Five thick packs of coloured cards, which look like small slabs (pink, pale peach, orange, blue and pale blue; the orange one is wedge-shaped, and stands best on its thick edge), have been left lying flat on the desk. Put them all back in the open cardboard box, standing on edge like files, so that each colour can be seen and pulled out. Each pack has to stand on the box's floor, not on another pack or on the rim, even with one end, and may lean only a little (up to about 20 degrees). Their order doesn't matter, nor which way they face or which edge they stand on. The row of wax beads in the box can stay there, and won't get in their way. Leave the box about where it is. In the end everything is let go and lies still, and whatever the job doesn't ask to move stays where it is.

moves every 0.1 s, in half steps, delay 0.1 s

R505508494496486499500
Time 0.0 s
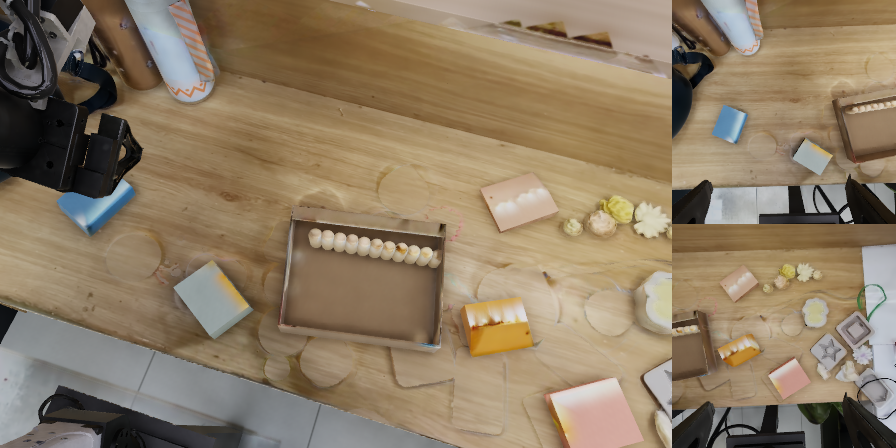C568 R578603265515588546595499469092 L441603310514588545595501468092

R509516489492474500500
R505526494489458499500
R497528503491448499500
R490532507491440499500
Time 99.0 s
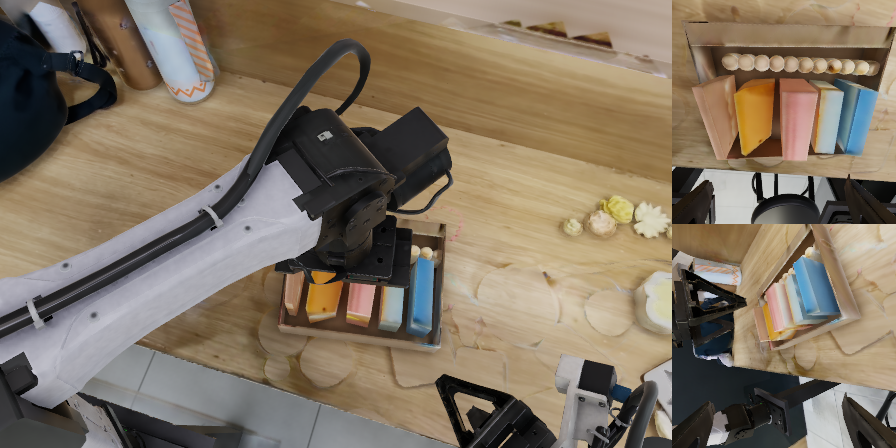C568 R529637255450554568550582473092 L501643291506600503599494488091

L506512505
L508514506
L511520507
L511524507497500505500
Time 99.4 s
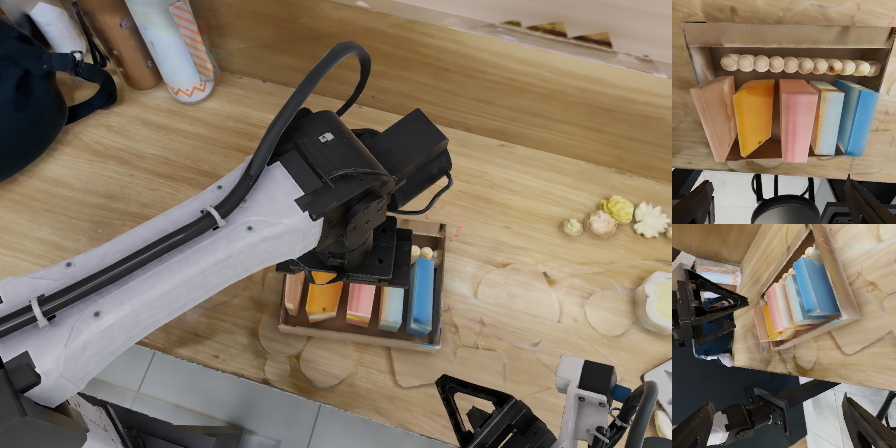C568 R529637255450554568550582473092 L502643292507600503599494488091

L506522505
L506516505
L505506503
L505504503
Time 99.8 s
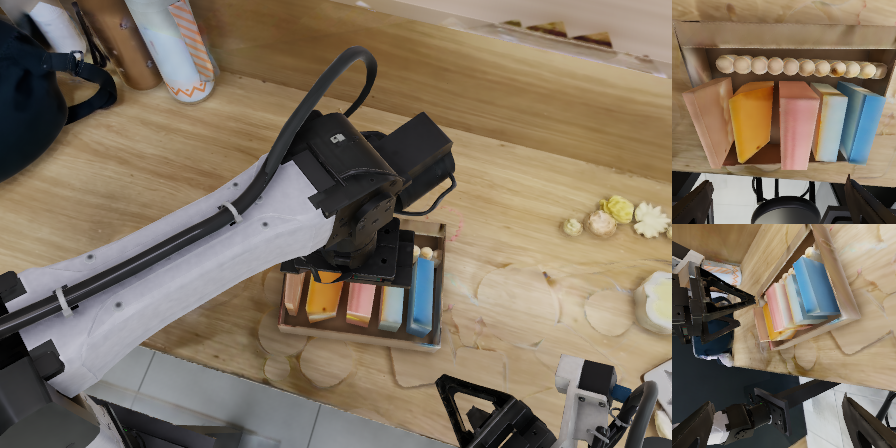C568 R529637255450554568550582473092 L502646292505600502599495488091

L505504503
L503504503
L503502503
L503500503
L503498503
L503496503
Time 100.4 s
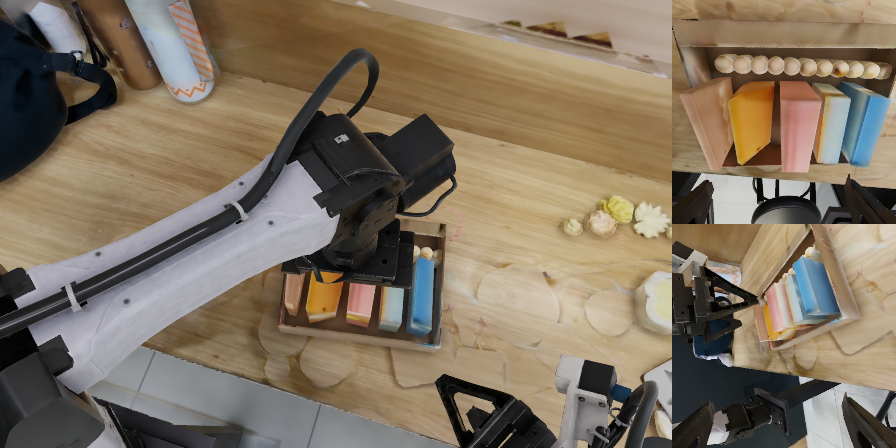C568 R529637255450554568550582473092 L502647292504600501599496488091

L503496503
L505496503
L503496501
hold
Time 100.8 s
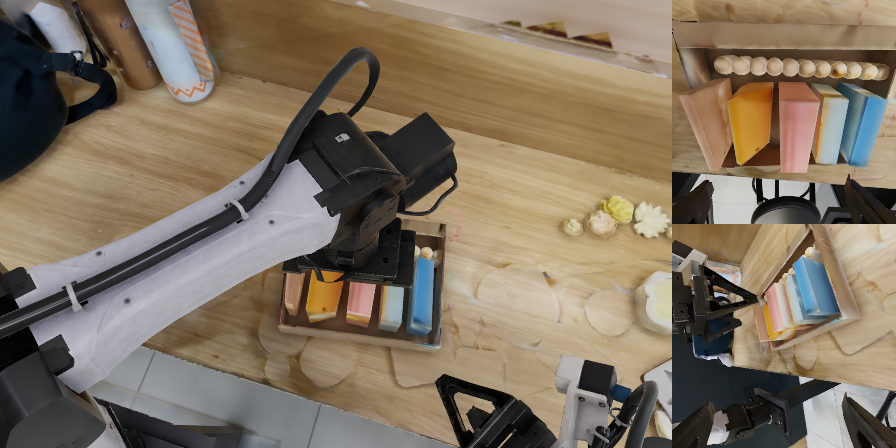C568 R529637255450554568550582473092 L502646292505600501599496488091

hold
hold
hold
hold
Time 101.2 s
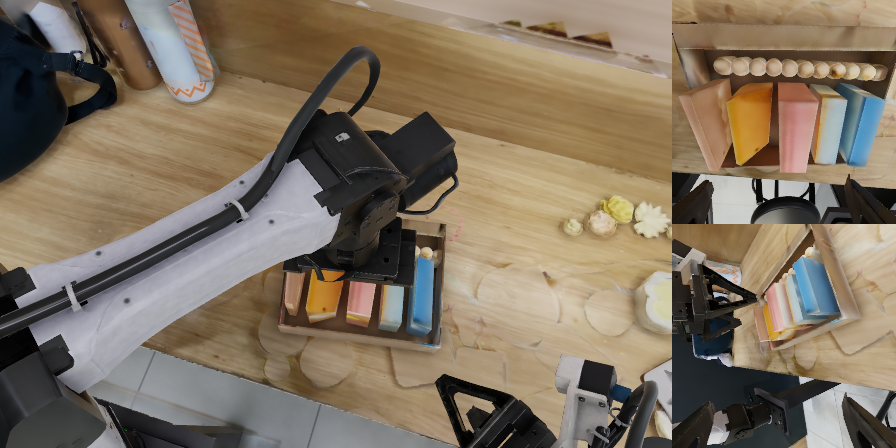C568 R529637255450554568550582473092 L503646292505600502599496488091

hold
hold
hold
hold
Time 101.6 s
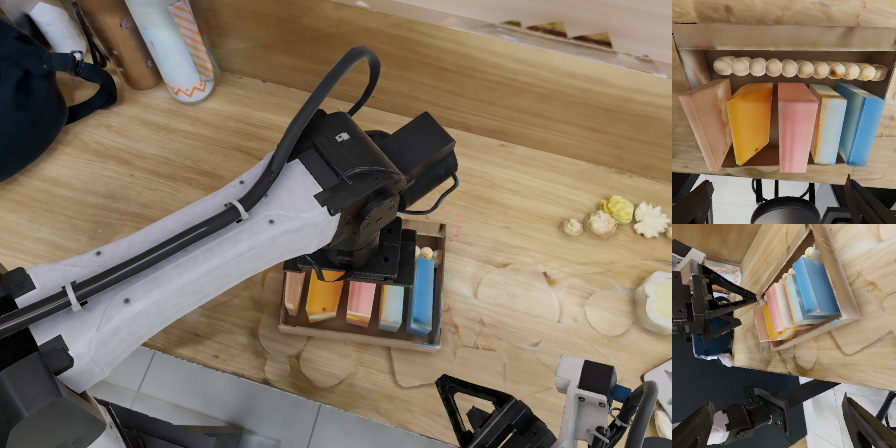C568 R529637255450554568550582473092 L503646292505600502599496488091

hold
hold
hold
hold
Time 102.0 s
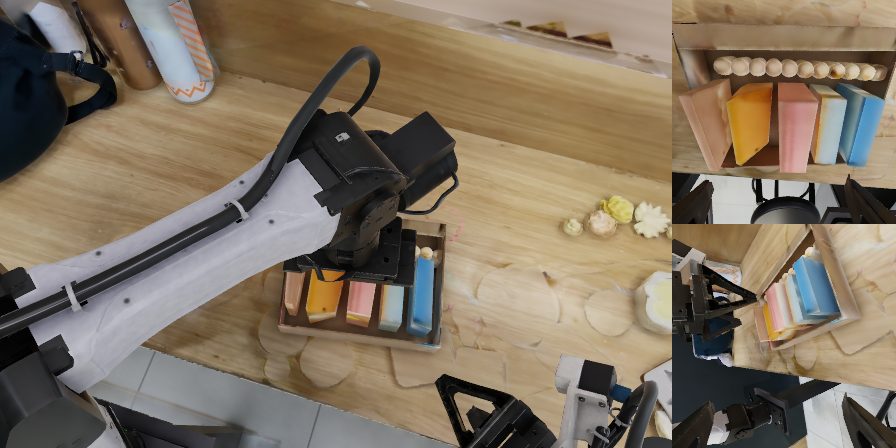C568 R529637255450554568550582473092 L503646292505600502599496488091

done
